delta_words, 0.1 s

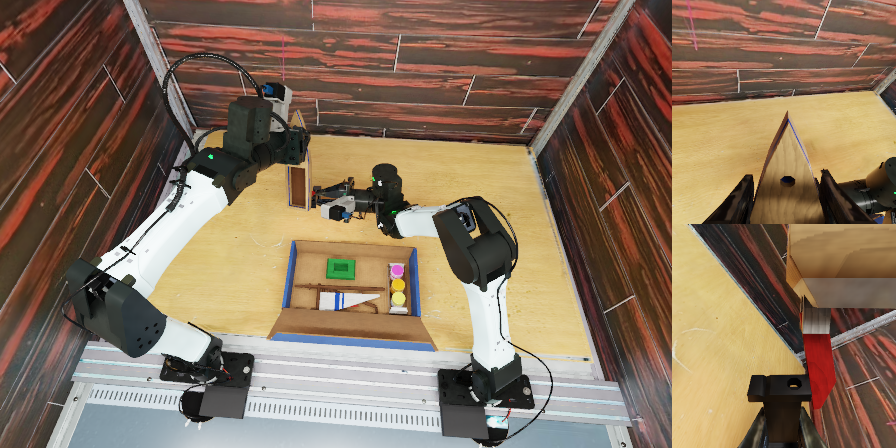R -40 731 560, -98 12 19, 0 -84 55, 20. L -77 539 576, 40 44 81, 92 -21 -34, 46. Camera 883, 1 84 55, 100 -1 0

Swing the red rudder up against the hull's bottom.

R left 2 up 15 away 13 tipnear 2 cw 1 close 13 L down 1 near 1 tipaway 0 close 18
